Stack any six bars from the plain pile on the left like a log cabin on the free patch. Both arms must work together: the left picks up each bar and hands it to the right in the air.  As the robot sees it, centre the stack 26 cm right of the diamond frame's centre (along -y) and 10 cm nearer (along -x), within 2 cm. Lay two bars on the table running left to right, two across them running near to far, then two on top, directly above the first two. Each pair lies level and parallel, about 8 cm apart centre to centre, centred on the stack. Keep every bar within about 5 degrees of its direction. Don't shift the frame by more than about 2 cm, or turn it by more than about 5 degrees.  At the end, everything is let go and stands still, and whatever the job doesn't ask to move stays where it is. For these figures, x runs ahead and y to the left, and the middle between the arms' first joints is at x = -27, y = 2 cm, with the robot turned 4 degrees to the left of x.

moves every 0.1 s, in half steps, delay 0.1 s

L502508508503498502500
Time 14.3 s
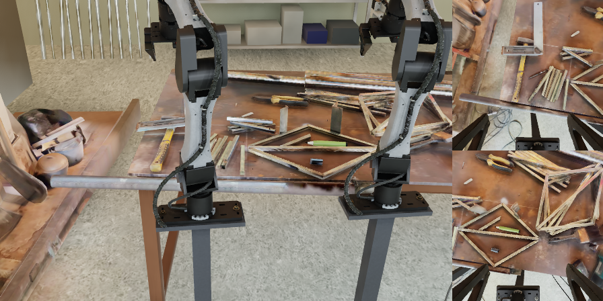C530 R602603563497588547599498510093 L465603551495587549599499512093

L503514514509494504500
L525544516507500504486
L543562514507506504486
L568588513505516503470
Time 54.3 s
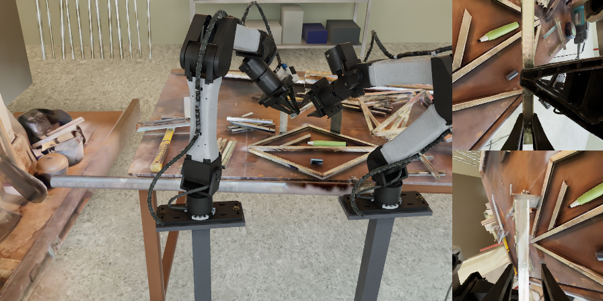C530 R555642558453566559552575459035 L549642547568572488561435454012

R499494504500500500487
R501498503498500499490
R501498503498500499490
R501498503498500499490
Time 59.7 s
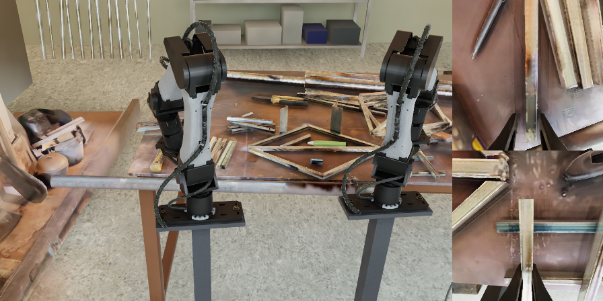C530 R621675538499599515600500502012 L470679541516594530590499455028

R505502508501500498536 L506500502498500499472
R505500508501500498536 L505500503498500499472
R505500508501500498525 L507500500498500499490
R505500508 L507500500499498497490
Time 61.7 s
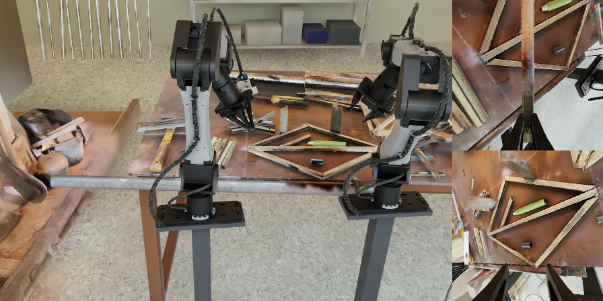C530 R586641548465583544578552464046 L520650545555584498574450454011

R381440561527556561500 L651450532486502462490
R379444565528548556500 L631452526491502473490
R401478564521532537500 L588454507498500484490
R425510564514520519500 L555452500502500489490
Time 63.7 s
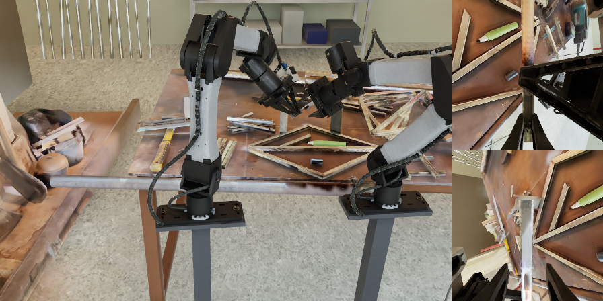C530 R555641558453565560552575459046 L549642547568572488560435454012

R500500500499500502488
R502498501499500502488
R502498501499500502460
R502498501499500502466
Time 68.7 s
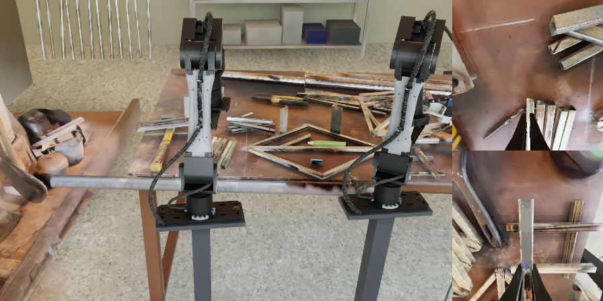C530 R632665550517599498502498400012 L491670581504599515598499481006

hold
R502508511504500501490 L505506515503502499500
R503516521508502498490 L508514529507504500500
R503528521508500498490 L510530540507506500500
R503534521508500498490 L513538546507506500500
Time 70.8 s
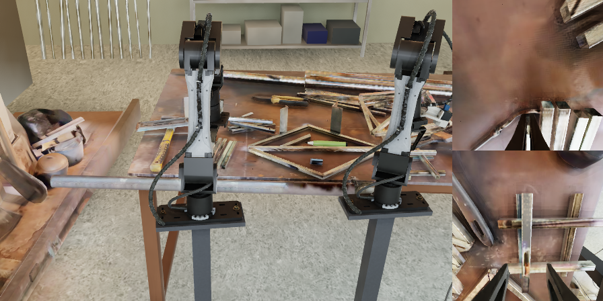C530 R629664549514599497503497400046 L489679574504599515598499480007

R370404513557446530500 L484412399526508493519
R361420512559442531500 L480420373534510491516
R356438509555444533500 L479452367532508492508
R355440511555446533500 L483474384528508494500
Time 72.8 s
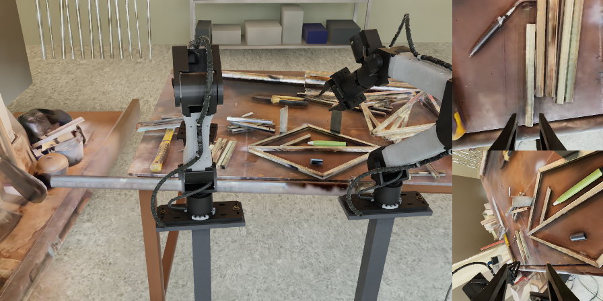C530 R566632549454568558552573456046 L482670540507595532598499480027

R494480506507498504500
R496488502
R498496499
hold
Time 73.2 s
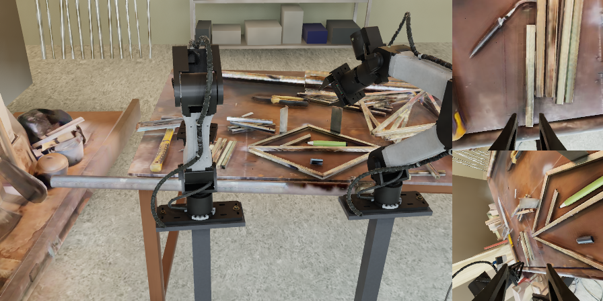C530 R566629550453564560551576459046 L482669540508594532598499480027

R499502497
R499502497
R499502497
R499502497
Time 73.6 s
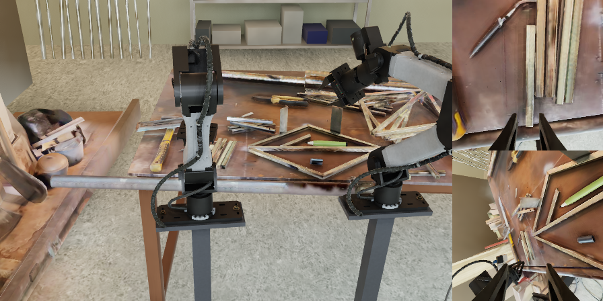C530 R565629550452564560551576460046 L482669540508594532598499480027

R501504498
hold
R501504498
R501504498
R501504498 L500506500504504501500
L500514500509508501500
R501504498 L500528500509506501500
R501504498 L499538497507504500500
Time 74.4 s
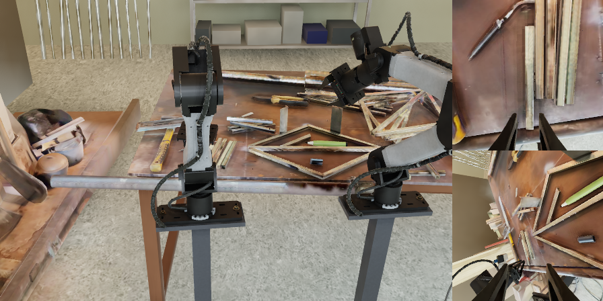C530 R565629550452564560551576460046 L482671540508594534597500477027

L499540494500500500500
R501504498 L500544486494498498500
L500530488
R501504498 L499518490
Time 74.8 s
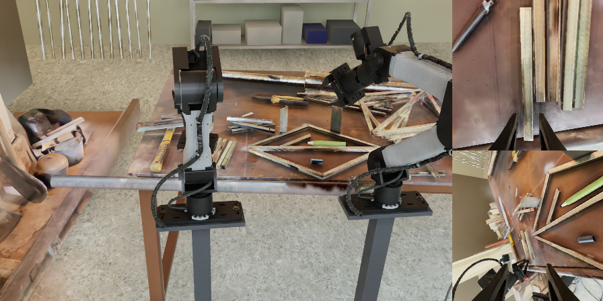C530 R565629550452564560551576460046 L482677539508594532597499476027

R501504498 L499506497
L498506496
L499506494
L500506493
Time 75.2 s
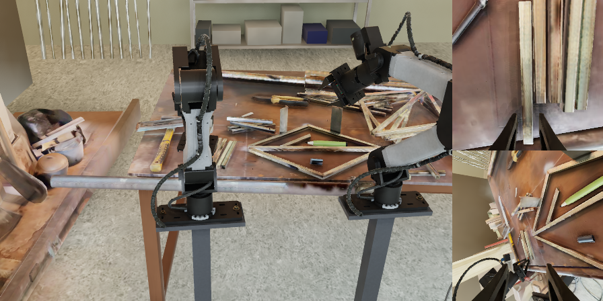C530 R565629550452564560551576460046 L482678539508594533597500477027

L500506493
L501506496
L499502497
hold
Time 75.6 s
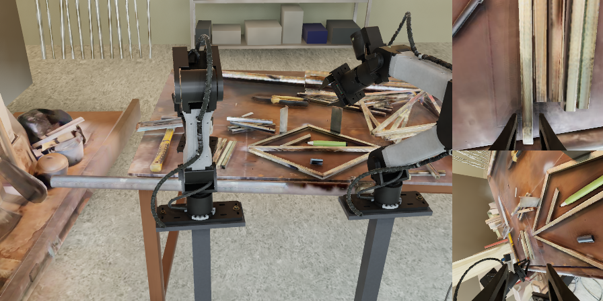C530 R565629550452564560551576460046 L482678538508594532597499477027

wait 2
L501500498500500500473
L501500498500500500473
L501500498500500500490
L500500500500500500490
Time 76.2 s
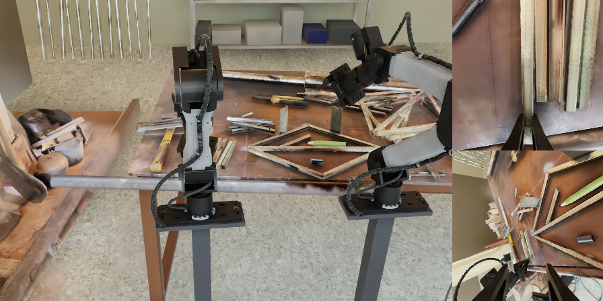C530 R565629550452564560551576460046 L482678538509594532597499477011

L500500500500500500490
L500486493
L500474488497500501490
L511438476492500495490
L521406468486500489490
L570378484482508469490
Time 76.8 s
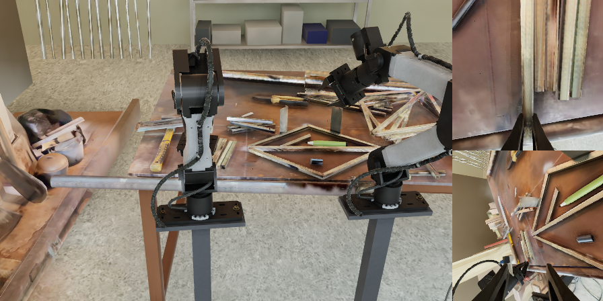C530 R565629550452564560551576460046 L483674536509595530597498477011

L615374491474516452490
L656398506469526442490
L671418516468530439490
L677434525471530438490
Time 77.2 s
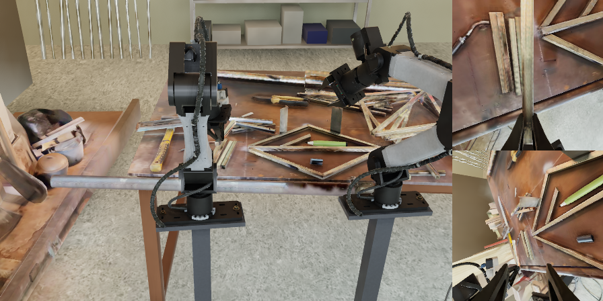C530 R565629550452564560551576460046 L499656539531593521592477467011

L680434536474530438490
L679438540477530440490
L678442542476530441490
R491496521508506503500 L658450531482522455490
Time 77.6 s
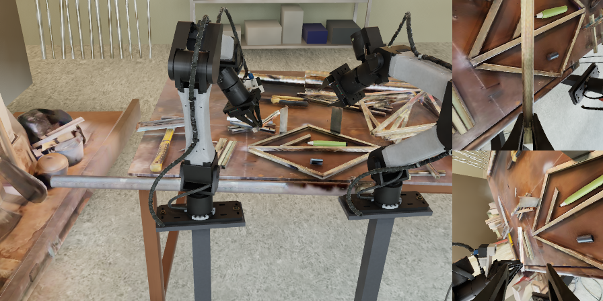C530 R565629550452564560551576460046 L526649545557582500575449458011

R481494540513510506500 L640454524486516467490
R459516559513510506500 L595456504493508481490
R441534569512508508500 L560458496498504492490
R445548552503504502500 L529468495502502494490
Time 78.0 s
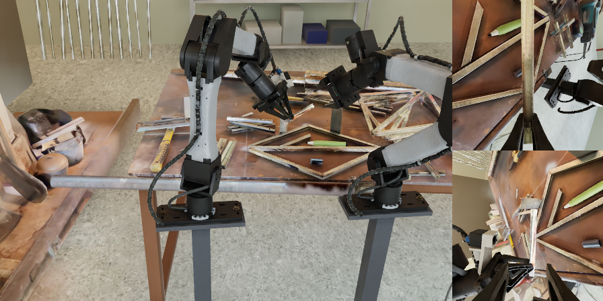C530 R562633553452563561551576461046 L546645547566574488563436456011

R458546532498500499500 L517474499503502495490
R476512522 L512476503503502495490
R486492517508504505500 L512476503506502494490
R492484516508504505500 L512476503506502494490
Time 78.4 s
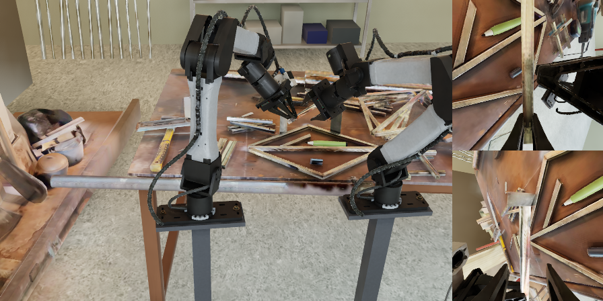C530 R556643557453568556554572458046 L547645547566574487563436456011

R492488512507504504500 L512476503506502494490
R495490508505504503500 L509478504506502494490
R495490508505504503500 L508482503503502495490
R497492508 L504488501
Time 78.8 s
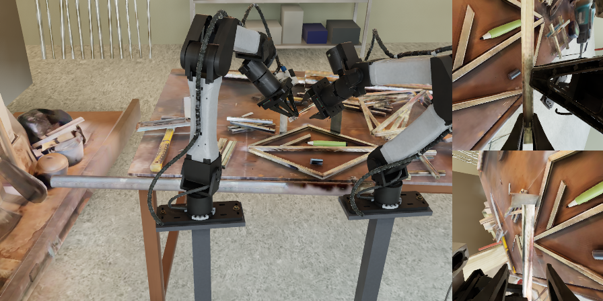C530 R555642557453566558553574459046 L548643547567573488562436455011

R498496506 L503492499
hold
hold
hold
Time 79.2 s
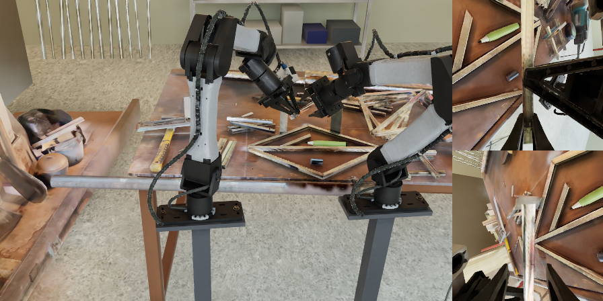C530 R555641558453565560552575459046 L549642547568572488561435454011

R499504497
hold
hold
hold
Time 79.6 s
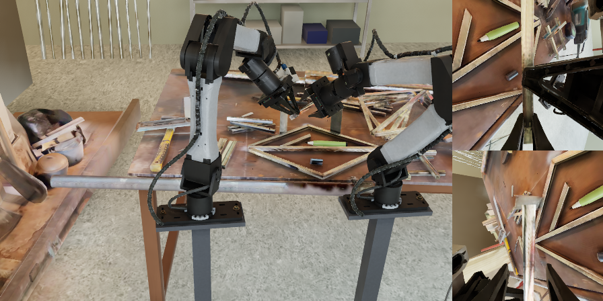C530 R555641558453565560552575459046 L549642547568572488561435455011

hold
R501502498498500499488
R499506497497500501488
R499504497497500501460
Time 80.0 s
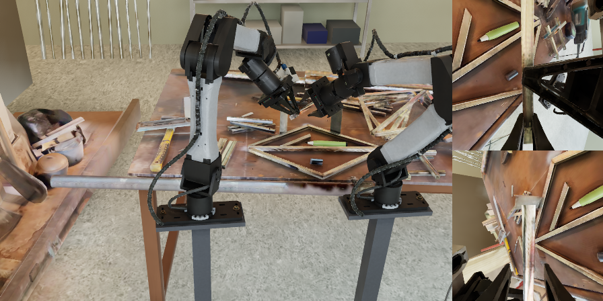C530 R555641558453565560552575459038 L549642547568572488561435455011

R499504497498500499466
R499502497500500500487
R499502497500500500490
R499502497500500500490
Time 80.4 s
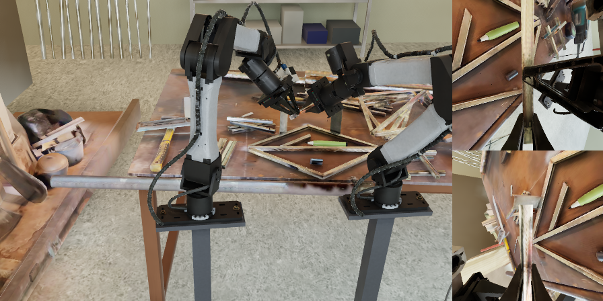C530 R555642558453565559552575459011 L549642547568572488561435455011

R499500497500500500490
L500500500503500499526
L500500500503500499526
L500502500502500501520
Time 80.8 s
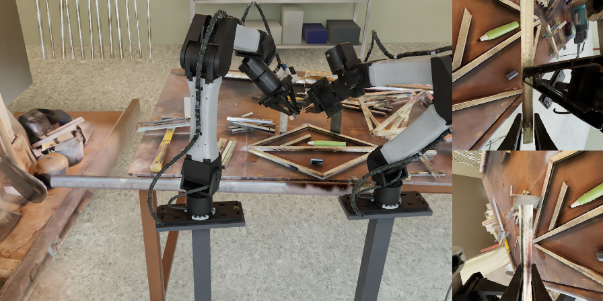C530 R555642558453565559552575459011 L549642547568572488561435454026

L500506500
R501496503 L500508500
R501496503 L499508502
R501496503 L490496505
L479484510496500502500
R513508487495496497490 L447456516493504503515
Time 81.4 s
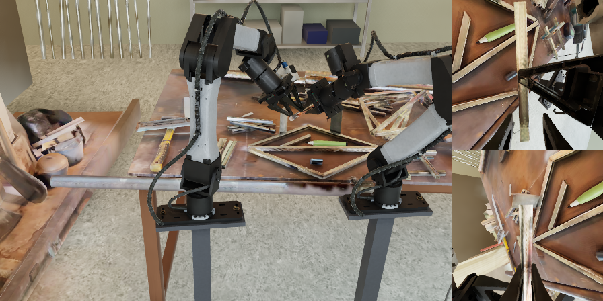C530 R555642558453566559552575459011 L549641547569572488560435453036

R525520473491494496490 L415440517489508502515
R558534454480500490490 L388442518486508503517
R587548440469508485490 L377454506483510504510
R616552428456522476490 L402474501483508504505
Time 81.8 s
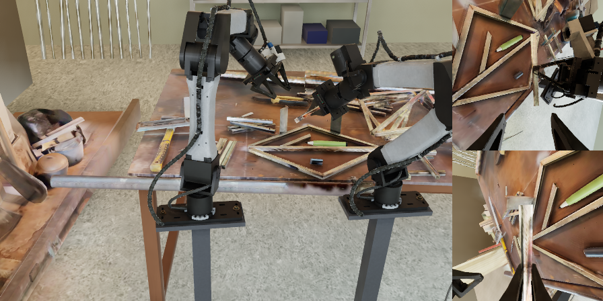C530 R560644555455568558552572455011 L536628555569572492560437450057

R634554418446532470490 L432486501484504502500
R640544417441538469490 L469498496486502500500
R641524422446538470490 L489504498488500500500
R642516428446540470490 L496508495488500500500
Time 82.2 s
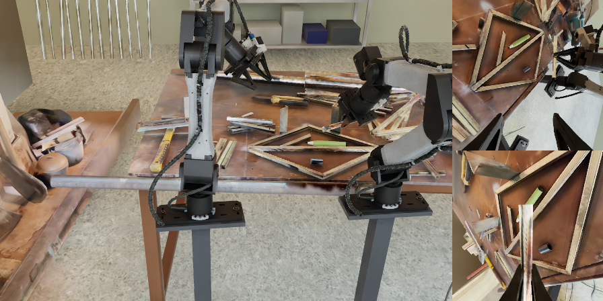C530 R582649547476584549546555430011 L526625559568573491560437451060

R641520430446538470490 L498508496491500499500
R641522430444540468490 L498510496491500499500
R642522432446540470490 L498510496490498501500
R644522443450540470490 L498510496488498500500
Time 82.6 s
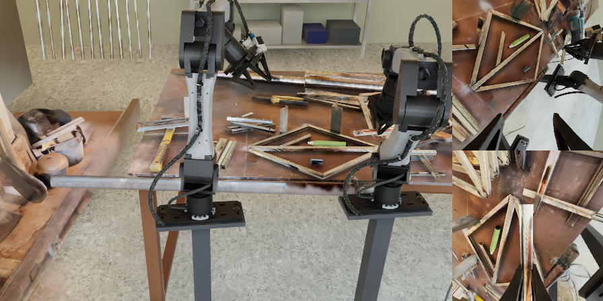C530 R606652540501595530528529408011 L526624559568573491560438450060

R646524454456540469490 L498510496488498500500
R624534464466530475490 L498508496491498499500
R605540470476520482490 L498504499494498498500
R561538475485512493490
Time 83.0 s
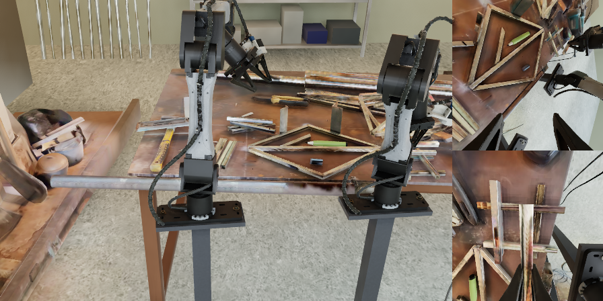C530 R628658533515599505506504400011 L526626558568572489560436452060

R524542475487506501490
R498534477490500505490
R494520484492498505490
R495510490493498503490
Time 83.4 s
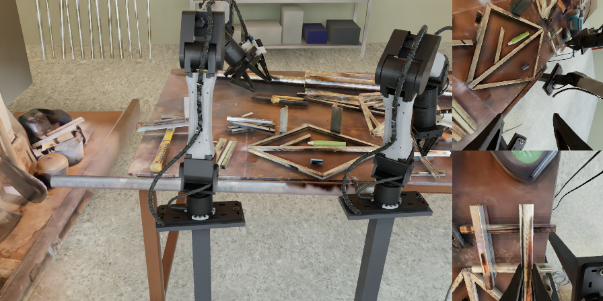C530 R633663531517599500501500400011 L525626558569572488560435453060

R495506490493498503490
R493506488493498503490
R494506487493498503490
R494506487493498503490
R493506488493500503490
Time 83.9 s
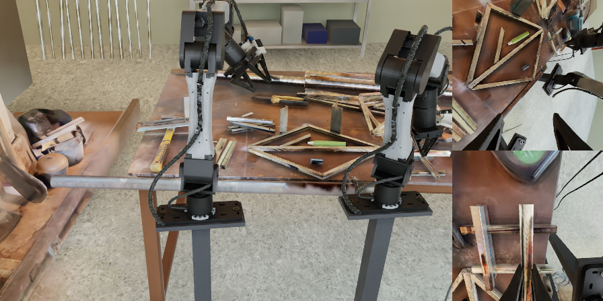C530 R633664531517599501501501400011 L525626558569572488560435453060

R495504490
R497502493
R499502494
hold
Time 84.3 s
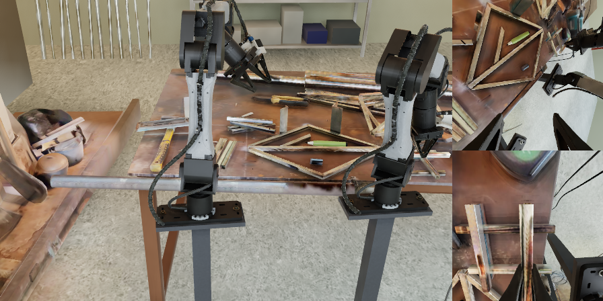C530 R633664530517599499502499400012 L525626558569572488560435453060

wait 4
R506508509504500498490
R512514518508500495490
R511526517508500495490
R512530518508500495490
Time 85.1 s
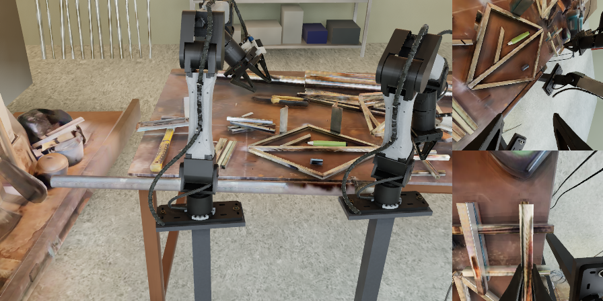C530 R633666529516599498502497400012 L525626558569572488560435453060

R510530514505500496490
R507526512
R506516509504500498490
R504506505503500499490
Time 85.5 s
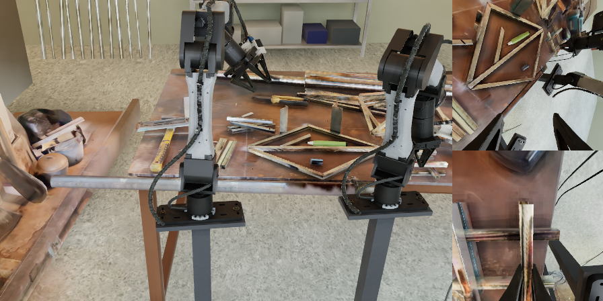C530 R632672529515599497502497400012 L525626558569572488560435453060

R505500508
R505498508
R505498508504500498536
R505498508504500498536
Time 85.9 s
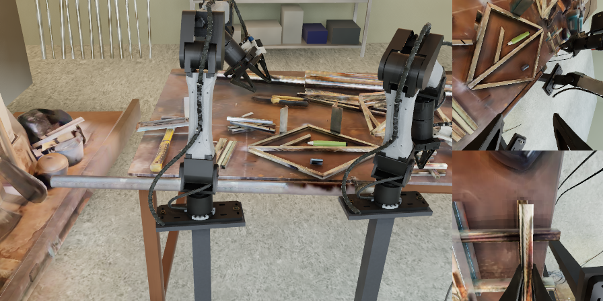C530 R632672529515599497502496400016 L525626558569572488560435453060

R505498508504500498525
R505498508
R505498508
R503498507
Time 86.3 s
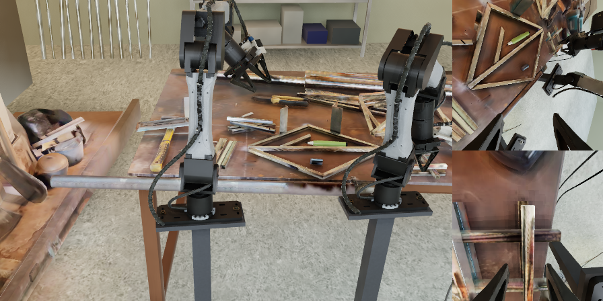C530 R633672529516599497502497400046 L525626558569572488560435453060

R501486503
R498476499500500500500
R493446493496504502500
R487418487494506506500
